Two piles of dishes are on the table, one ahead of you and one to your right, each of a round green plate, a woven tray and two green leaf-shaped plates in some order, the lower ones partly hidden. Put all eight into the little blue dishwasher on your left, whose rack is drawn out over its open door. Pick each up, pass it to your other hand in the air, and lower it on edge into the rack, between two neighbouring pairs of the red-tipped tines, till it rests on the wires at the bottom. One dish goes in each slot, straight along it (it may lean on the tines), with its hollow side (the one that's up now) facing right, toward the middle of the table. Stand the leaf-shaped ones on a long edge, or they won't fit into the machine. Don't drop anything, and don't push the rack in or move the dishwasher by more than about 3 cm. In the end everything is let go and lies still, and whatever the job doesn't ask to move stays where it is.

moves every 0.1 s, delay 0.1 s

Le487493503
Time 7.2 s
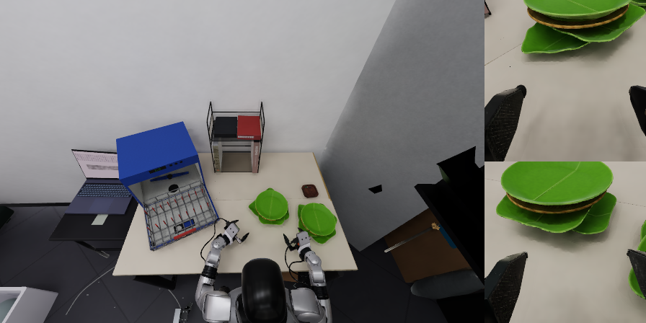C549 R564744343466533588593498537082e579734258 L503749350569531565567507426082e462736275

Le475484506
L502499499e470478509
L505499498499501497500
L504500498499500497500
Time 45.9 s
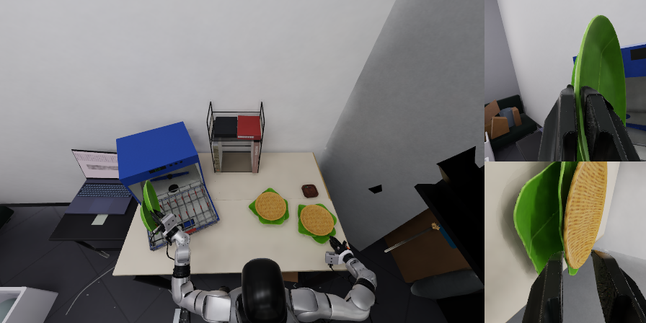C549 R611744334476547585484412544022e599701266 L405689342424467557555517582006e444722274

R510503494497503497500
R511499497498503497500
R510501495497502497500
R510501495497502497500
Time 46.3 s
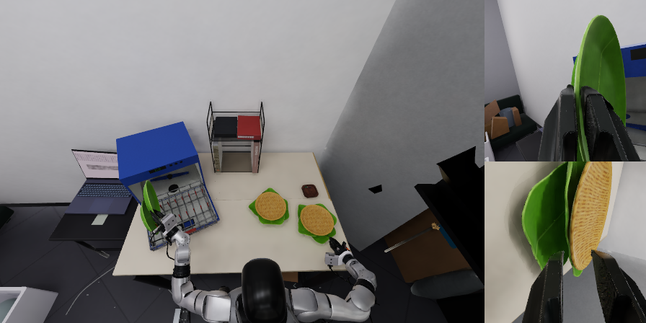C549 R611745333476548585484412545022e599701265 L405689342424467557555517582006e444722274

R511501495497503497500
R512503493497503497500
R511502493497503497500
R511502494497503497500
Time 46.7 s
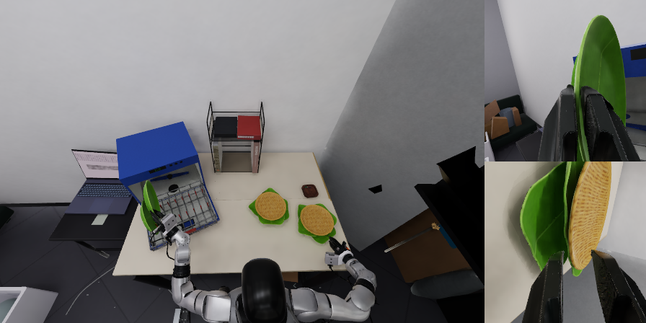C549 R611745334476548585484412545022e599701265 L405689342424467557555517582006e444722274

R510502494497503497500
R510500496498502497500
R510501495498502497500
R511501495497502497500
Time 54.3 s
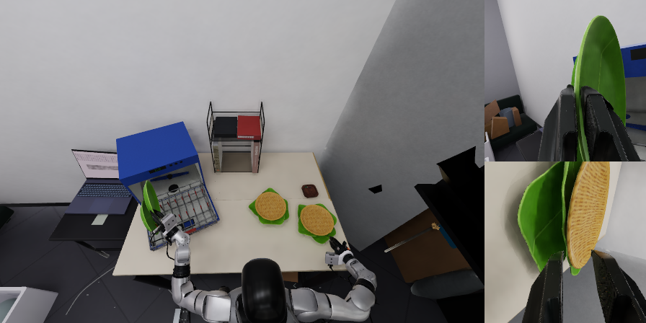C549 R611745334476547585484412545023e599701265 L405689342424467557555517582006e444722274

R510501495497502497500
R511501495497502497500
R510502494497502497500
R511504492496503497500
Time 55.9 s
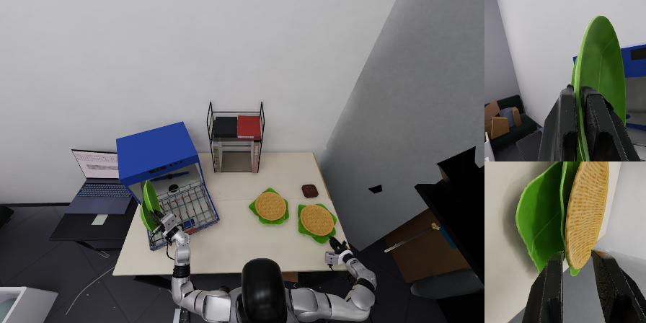C549 R611744334476547585484412545023e599701265 L405689342424467557555517582006e444722274

R510502494497502497500
R510500495498502497500
R511502495497502497500
R511504492496503497500
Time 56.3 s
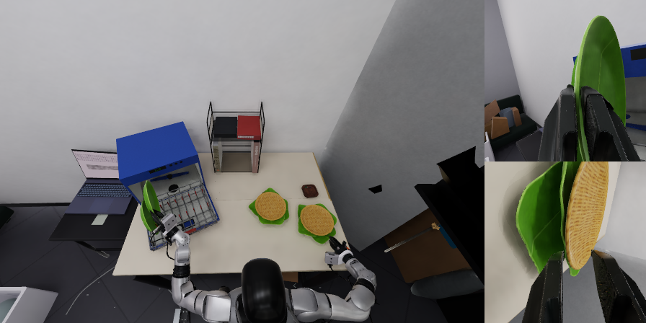C549 R611744334476547585484412544023e599701265 L405689342424467557555517582006e444722274

R511504493496503497500
R510504492496503497500
R510500496498502497500
R510501495498502497500
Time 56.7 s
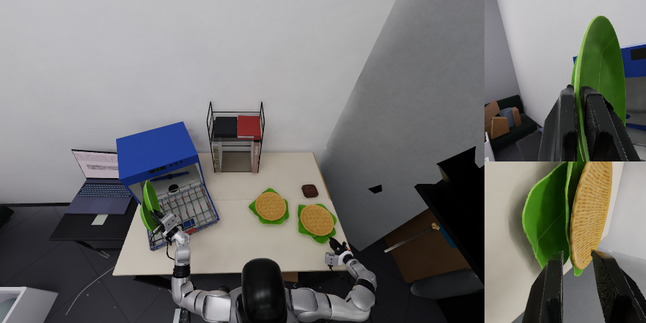C549 R611745333476548584485412545023e599701265 L405689342424467557555517582006e444722274

R511501495498502497500
R511504492496503497500
R510504492496503497500
R510504493496503497500
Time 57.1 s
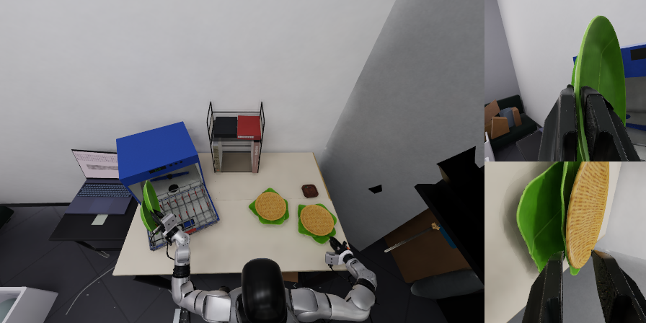C549 R611745334476548585484412545023e599701265 L405689342424467557555517582006e444722274

R510501496498502497500
R511500496498503497500
R511503494497503497500
R511504493496503497500
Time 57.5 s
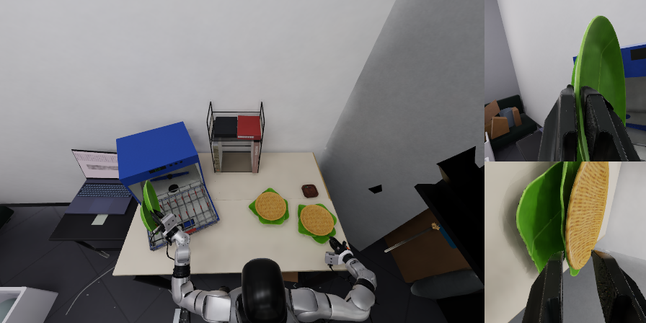C549 R611745334476547585484412545023e599701265 L405689342424467557555517582006e444722274

R510501495497502497500
R510502494497502497500
R510503494497503497500
R511503493497503497500
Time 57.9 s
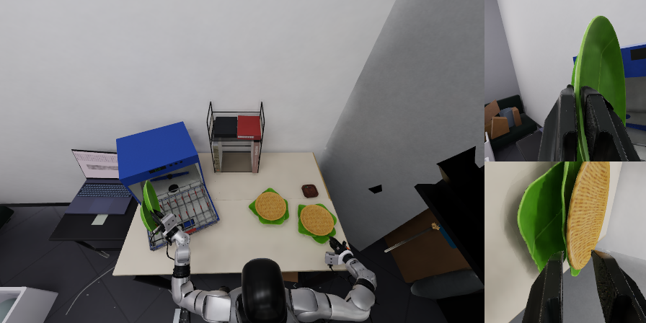C549 R611744334476547585484412545023e599701265 L405689342424467557555517582006e444722274

R511503493497503497500
R510501495498503497500
R510501495498502497500
R510501495498502497500
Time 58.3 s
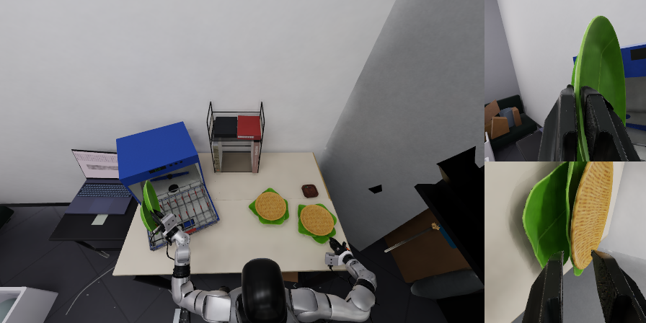C549 R611745333476548584484412545023e599701265 L405689342424467557555517582006e444722274

R510501495497502497500
R511504492496503497500
R510504492496503498500
R510503494497503498500
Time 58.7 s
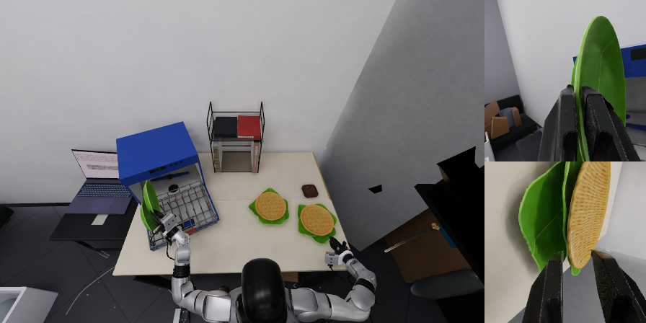C549 R611745334477547585484412545023e599701265 L405689342424467557555517582006e444722274

R510502495497503497500
R510502494497502497500
R510503493497502497500
R510502494497502497500
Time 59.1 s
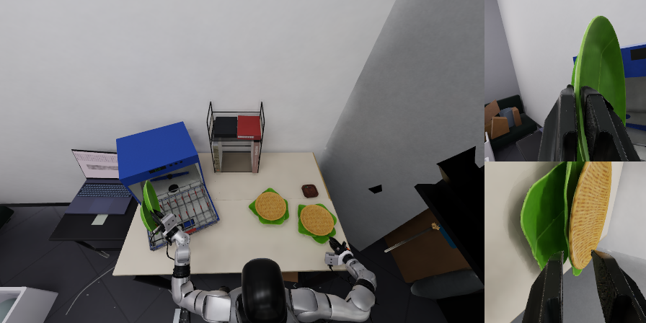C549 R611745334476547585484412545023e599701265 L405689342424467557555517582006e444722274

R511504493496503497500
R511503493496503497500
R512506498497503496500 L498508500499499501496
R513509502497504495500 L495515501498498502496
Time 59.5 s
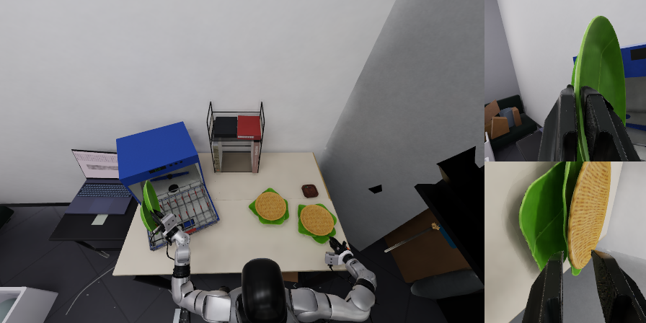C549 R611744334476547585484412545023e599702266 L405689342424467557554517582006e444722274

R514514507497504494500 L494522501497498503496
R515519507495505493500 L495526501496498504496
R514517506495505494500 L497528501495499503496
R514516501494504495500 L498527502495499502496
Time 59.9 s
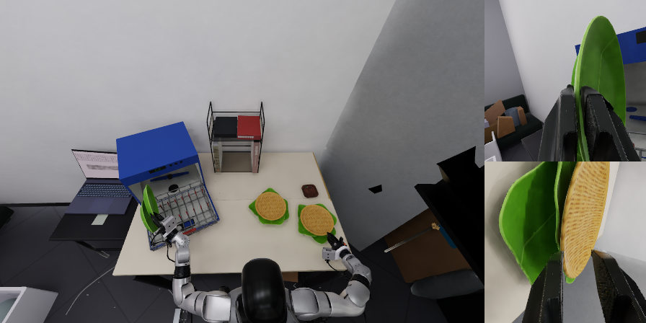C549 R611746340478546586482411542023e598705269 L402697342424468556552521583006e445724273

R513513497495504496500 L500527503495500499496
R512511494495503496500 L502528503495500497496
R510510494495503497500 L502529503494500496496
R510508496496503497500 L501529503494500496496
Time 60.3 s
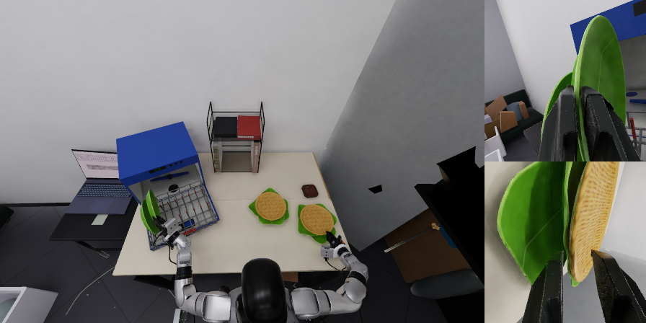C549 R611749343480547586481412544023e597707272 L402706343423473557552525582006e447726272

R510509496496503497500 L499528502494500495496
R511509496496503497500 L499529501494500495496
R511508495496503497500 L499525501495500495496
R512506493496503497500 L500523501496500495496
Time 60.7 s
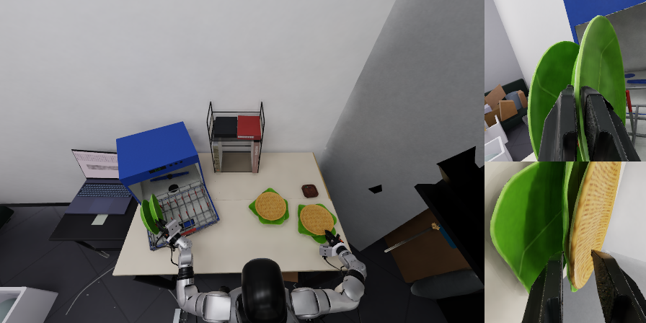C549 R611750344480547586481412544023e597708273 L401715343421481558553527581006e448728272

R511506491496503498500 L501515501498501497523
R511505492496503498500 L501513501497501497523
R511505492496503498500 L502511501497501498516
R510505492496503498500 L502508501
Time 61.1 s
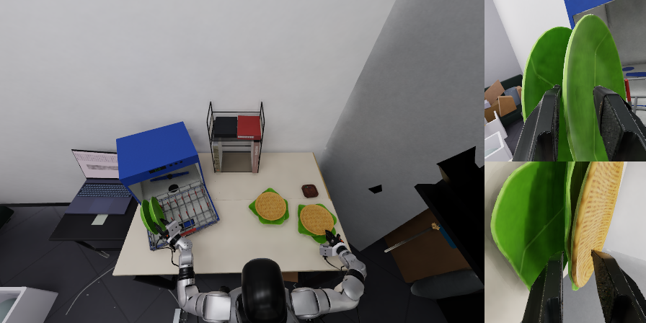C549 R611750344481547586481412544023e597708274 L401717343421483558553527580026e449728271

R510505492496503498500 L502507501
R510505492497503498500 L502507501
R510503493498502498500 L502507501
R510503493498502498500 L502507501
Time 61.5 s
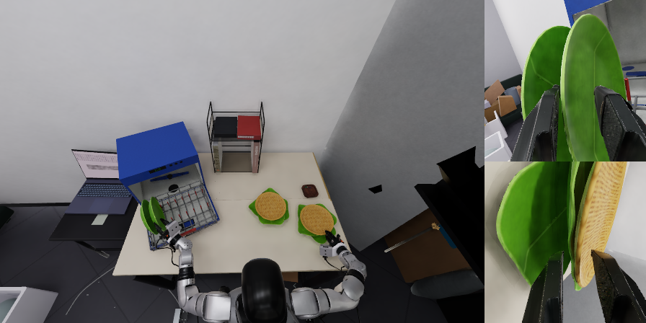C549 R611750344481548586481413545023e597708274 L401718343421483559553527580027e449728271

R510505492497503498500 L502507501
R510506491496503498500 L502507501
R510504493496503498500 L501505500
R510502495497503498500 L501504500
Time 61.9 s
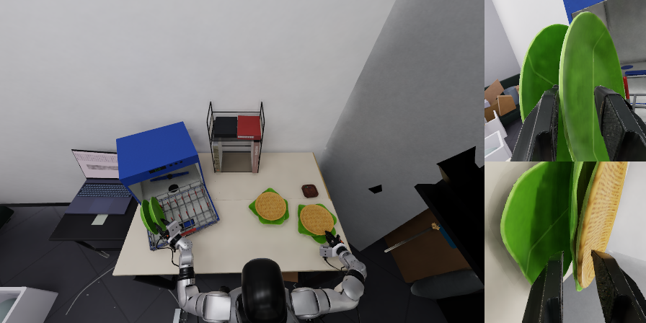C549 R611751344480548585481413545023e597708274 L401718343421483559554527580027e449728271

R510502494497503498500 L501503500
R511502493498503498500
R510502493498503498500
R511502493498503498500
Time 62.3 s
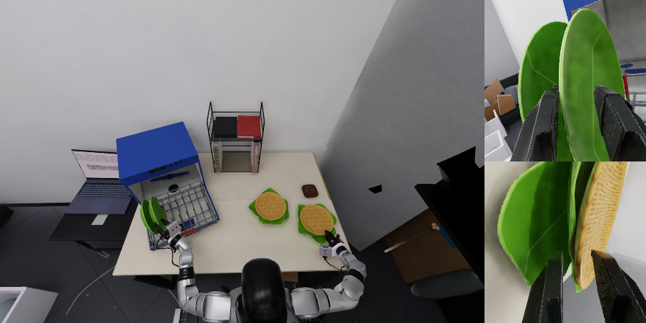C549 R611751344480548585481413545023e597708274 L401719343421484559554527580027e449729271

R511503493497503498500
R511502494498503498500
R511503493497503497500
R511504493497503497500
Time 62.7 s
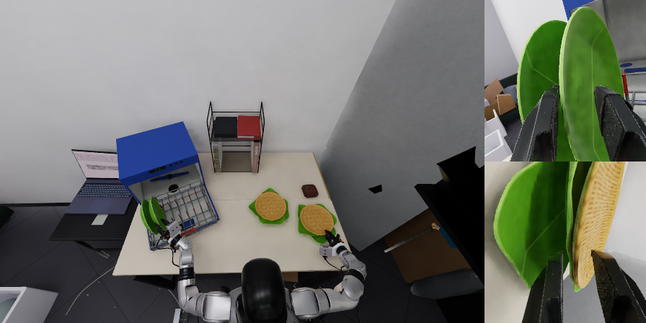C549 R611750344480548586481413545023e597708274 L402719343421484559554528580027e449729271

R510504492497503498500
R511503493497503498500
R511502493497503498500
R511502494498503498500
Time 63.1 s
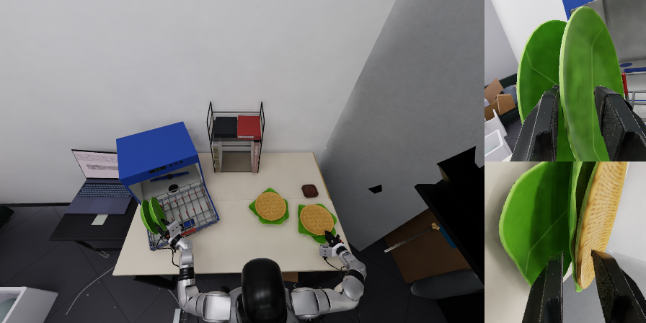C549 R611751344480548585481413545023e597708274 L402719343421484559554528579027e449729271

R511503493497503498500
R511503493497503497500
R511504493497503497500
R511503493497503497500
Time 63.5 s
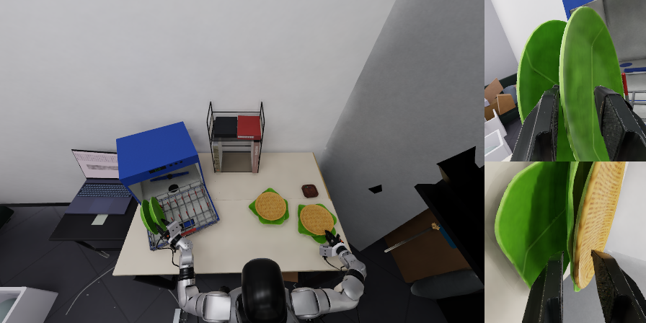C549 R611751344480548585481413545023e597708274 L402719343421484559554528579027e449729271

R511502494498503498500
R511502494498503498500
R511502493497503498500
R511504492496503498500
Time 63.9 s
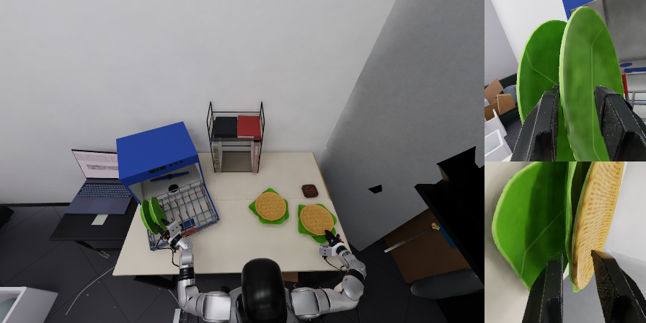C549 R611750344480548586481412544023e597708274 L402719343421484559554528579027e449729271

R511504492497503498500
R511503493497503498500
R511503493497503498500
R511503493497503497500
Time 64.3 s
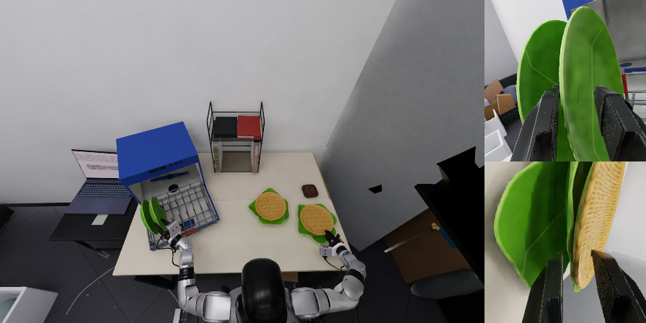C549 R611750344480548586481413545023e597708274 L402719343421484559554528579027e449729271

R511504492497503497500
R511504492497503498500
R511501494498503498500
R511502494498503498500
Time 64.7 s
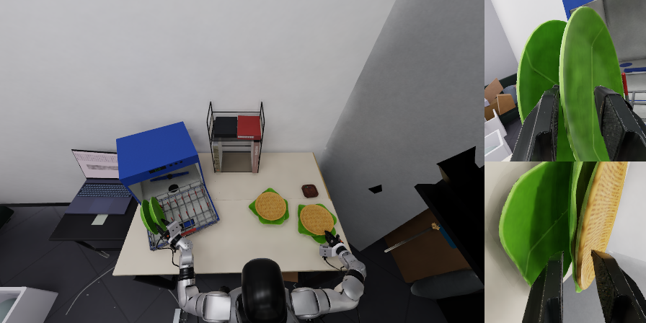C549 R611751344480548585481413545023e597708274 L402719343421484559554528579027e449729271

R511503493497503497500
R511503493497503497500
R511503492497503498477 L505499497
R511501493498503498477 L510498494
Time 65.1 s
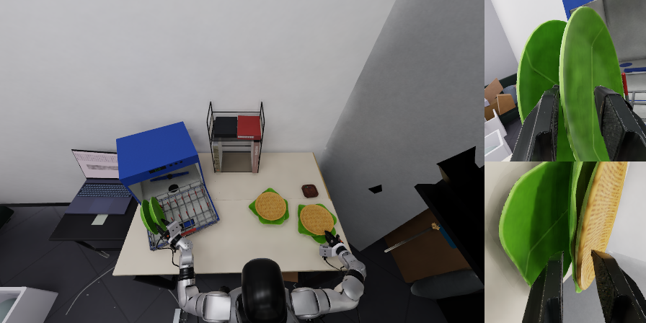C549 R611751344480548585481413545016e597708274 L402719343421485559554528579027e449729271

R511502493497503498490 L519494487
R512502493497503498495 L525491483
R512502493497503498495 L539494488501504493500
R512501493498503497495 L550498495502508487500
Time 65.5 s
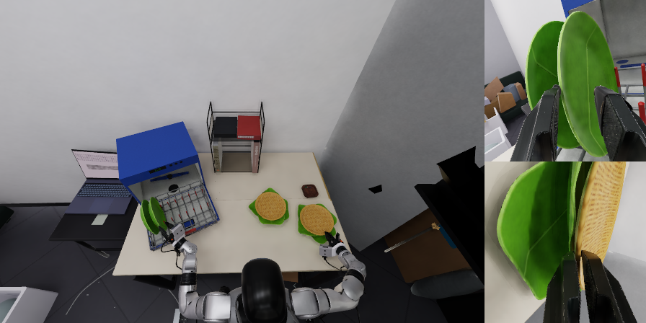C549 R611751344480548585481413545005e597708274 L409719339421486560555528579027e450731267

R512494492499503497495 L558505513501514480500
R514485492500503498495 L560510527500519477500
R508474497503503500495 L565509535498523477500
R501465502507502502495 L569508535498525478500
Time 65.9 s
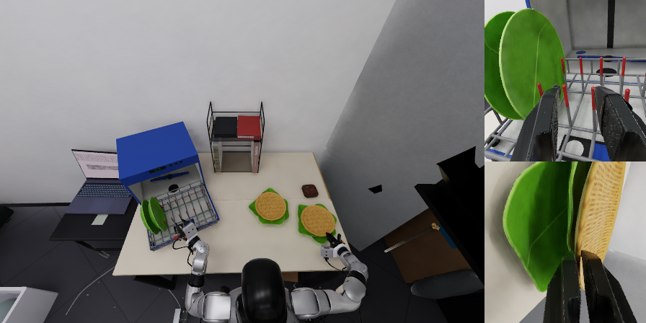C549 R612749342481549585481413546005e597707272 L429720345432502573573510568027e455734270

R479476510514500507495 L574502531498527481500
R463488517521499511495 L576498527498528483500
R453493518526499514495 L579491520498529486500
R455491515527500512495 L581488515499530488500
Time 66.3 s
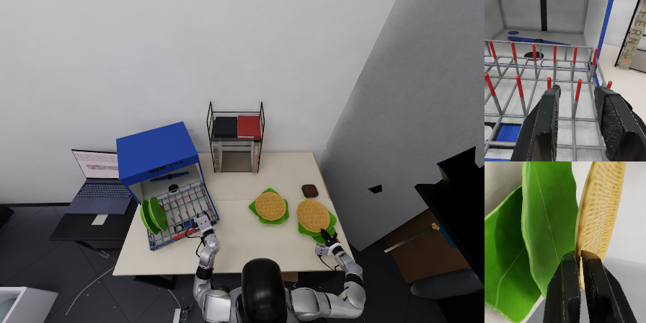C549 R600743346473530592493405529005e597709267 L454720357460516590590490542027e461734280

R460485510527503510495 L581484507500530491500
R463481507528504510495 L581481502500531492500
R466477505528506509495 L581478494501532494500
R467477504527507509495 L579477488502532495500
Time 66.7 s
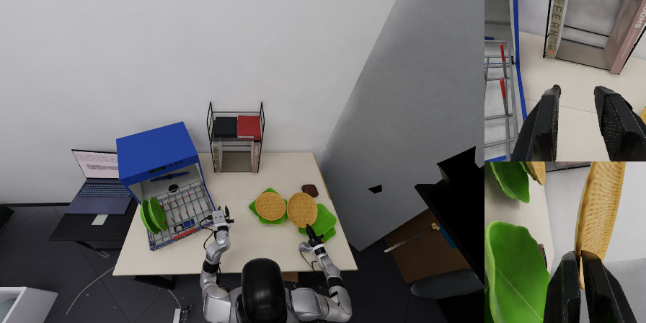C549 R583738350473492596512401495005e591722265 L481713361496517598597479507027e467733288

R463476504526507508495 L577476480503532497500
R460477505526507508495 L576475474503532499500
R458478504523505506495 L569477469504530501500
R457480503520504505495 L562480467504529502500
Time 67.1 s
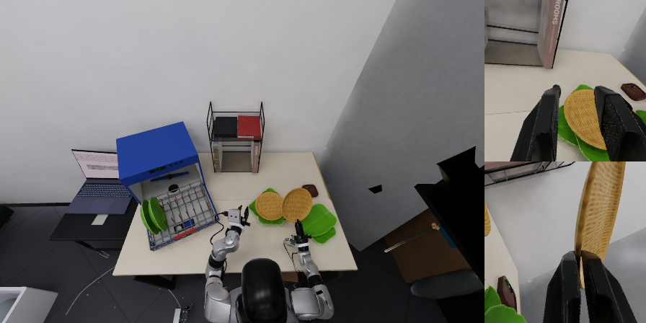C549 R568728352486456589527412461005e580733268 L507704355533512593592476470027e472729294

R462483500516503503495 L549484469504524502500
R467485498513502502495 L542486471503521502500
R477491497509501500495 L530491477502516502500
R482494497506500500495 L523494482502512502500
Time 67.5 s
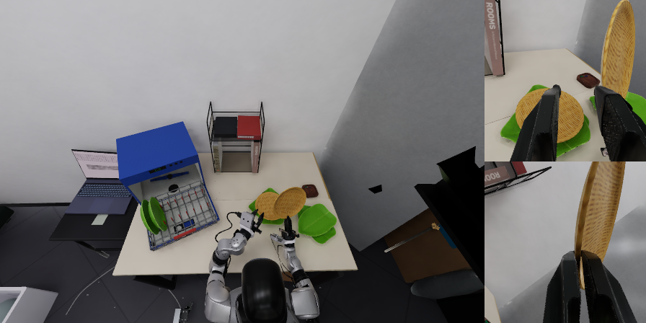C549 R556720353493437577533425442005e570738273 L523698346557509582581480445027e475726298

R489500498 L513497490501506501500
R494503498 L508498495500503500500
R496504499499500497495 L504499498
R496505499498500497495 L503499499
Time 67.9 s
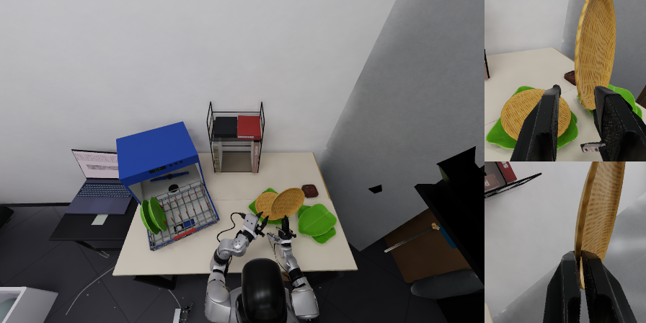C549 R553718352495433574533429438005e568738274 L527697343562509578578482440027e476725299

R496505499 L503499499
R496505499 L503499499
R496504499 L503499499
R496504499 L503499499
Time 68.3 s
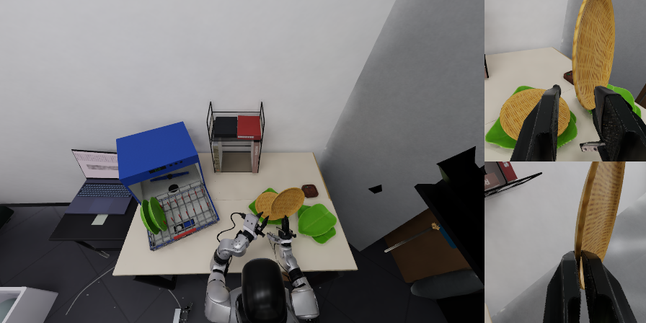C549 R553718352494434575532428439005e568738274 L527697343562509578578482440027e476725299

R497503499 L503499499
R498503499 L503499499
R498503499 L503499499
R499502499 L503499499
R499502499 L503499499
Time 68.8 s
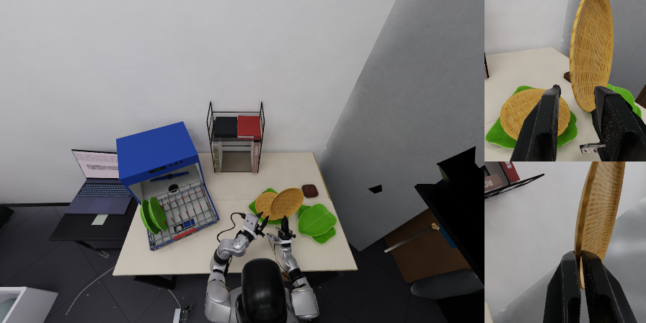C549 R552719352494434575532427439005e568738274 L527697343562509578578482440027e476725299

R499502499 L503499499
R499502499 L502499500
R499502499
R499502500
R499501500
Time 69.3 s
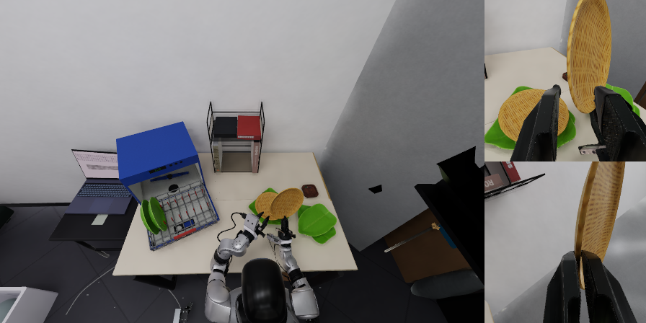C549 R552719352494435575532427439005e568738274 L528697343563509577577482439027e476725300

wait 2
L502500503500501499500
L504499506
L504499511501501498500
L505498514502501498500
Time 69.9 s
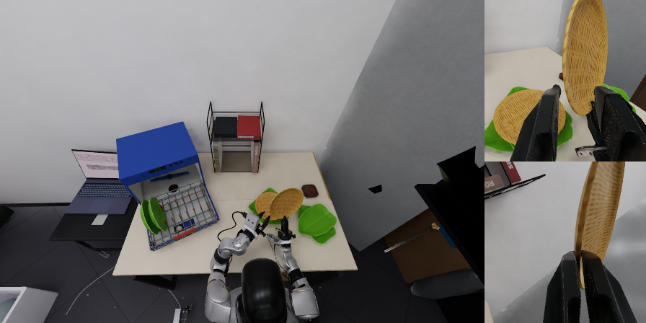C549 R552719352493435575532427440005e568738274 L529696344565509575575481437027e476725300

L505498515503501498500
L505498516504501499500
L508499519504500499500
L512499522503500500500
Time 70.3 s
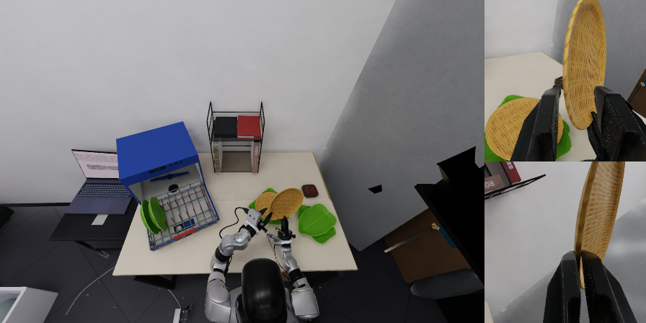C549 R552719352493435575532427440005e568738274 L532696348568505573572480434027e476724300

L513499520
L511500516
L506500510501498500473
L501499506501498500473
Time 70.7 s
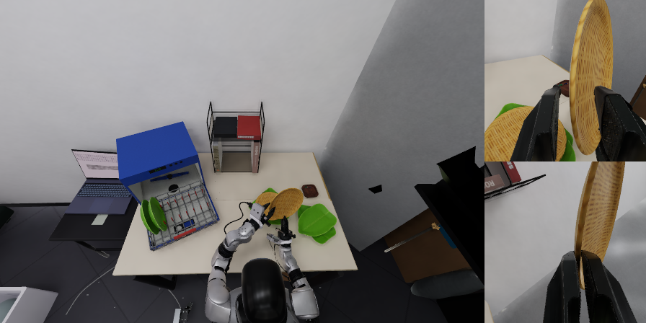C549 R552719352493435575532427440005e568738274 L536696354568505573572481434020e478722302

L500498502502499500487
L500497501502500500495
L500497501502500500494
L500497500501500500494
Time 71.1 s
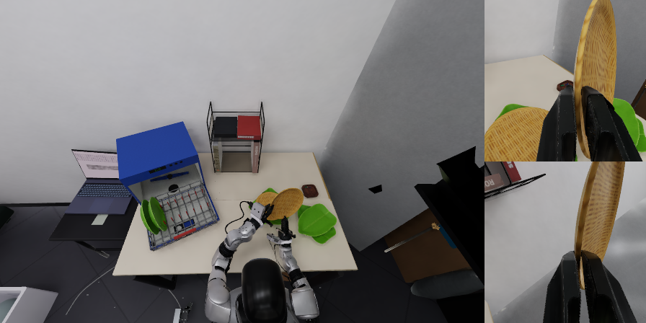C549 R552719352493435575531427439005e568738274 L536697355568505573573481434007e478722302

R499499500501499500519 L500497500
R499499500501499500519 L500497500
R500506495500500500513 L500497501
R503514490 L500495501
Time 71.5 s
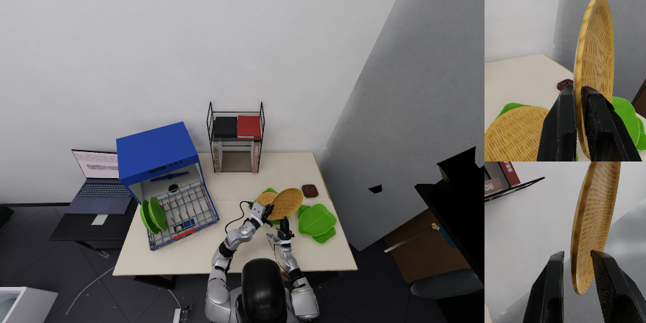C549 R552719352492434575532428439022e568738274 L536697355568506573573482434007e478722302

R504522489496500499500 L491496505502496500495
R504525491493499497500 L483496510502493500495
R503521507486497494500 L468497519502487502495
R502516523479495491500 L456498526501482503495
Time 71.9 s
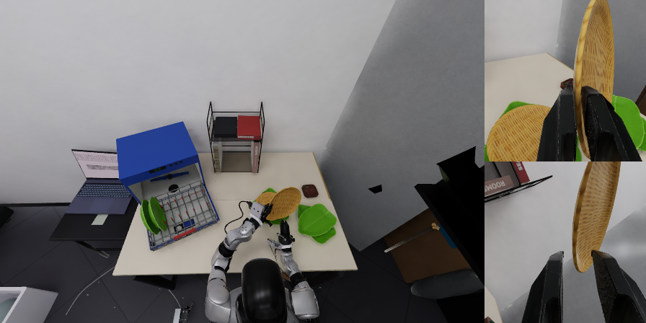C549 R552726349489439578531423444023e570738271 L534698357565506576575482437007e477722302

R501512532475494489500 L442499531501477504495
R501509533474494490500 L433499532501474505495
R502510528473495489500 L424497531502472505495
R502511524473496490500 L421495527502471505495
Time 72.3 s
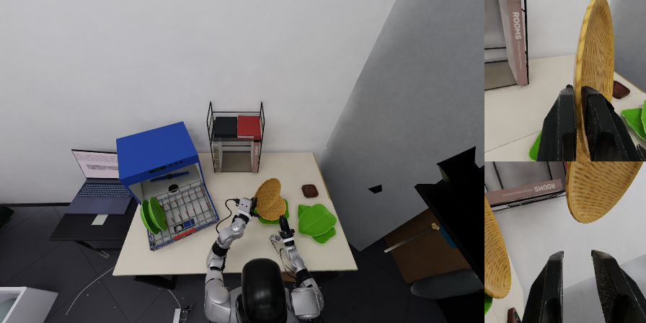C549 R551731359474467590520406471023e575735273 L514699366543511590590487459007e471721302

R503511517473497489500 L419493520502471505495
R504512513473497489500 L417491515502471506495
R505512506473497489500 L415490509502471506495
R506512502473497489500 L415489504502471506495
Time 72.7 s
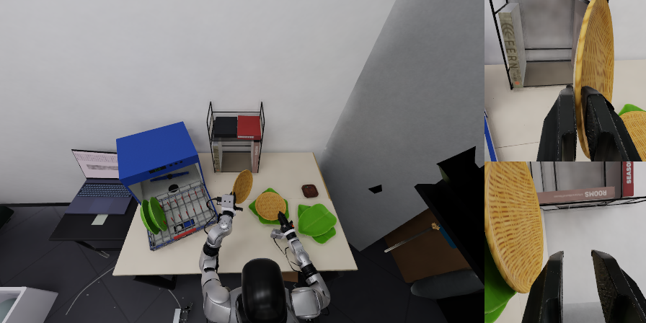C549 R550736364464503593504400505023e581730277 L487699372511512599599495490007e464719300

R507512496474497489500 L416488497502470505495
R508511492475498488500 L416488492503470505495
R509510489477499489500 L416488485503470506495
R509508488479499490500 L416488480503470507495
